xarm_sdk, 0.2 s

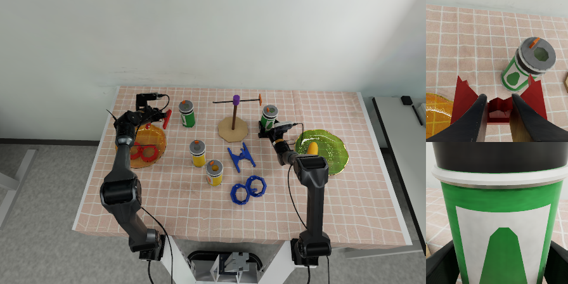R 581 -196 49, 95 27 -15, 28 -96 0, 67. L 499 309 222, 68 -22 -70, -11 -97 20, 18. Camera -91 41 1034, 49 3 -87, 3 -100 -1
right.set_servo_cartesian([580.7, -195.8, 49.0, -178.5, -81.2, 14.5])
right.set_gripper_position(558)
left.set_servo_cartesian([498.8, 308.9, 222.0, 163.8, -43.1, 4.9])
left.set_gripper_position(150)

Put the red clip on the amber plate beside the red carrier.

right.set_servo_cartesian([582.7, -191.0, 49.7, -180.5, -81.8, 17.0])
right.set_gripper_position(216)
left.set_servo_cartesian([490.0, 367.5, 160.1, 175.6, -40.3, -4.4])
left.set_gripper_position(0)
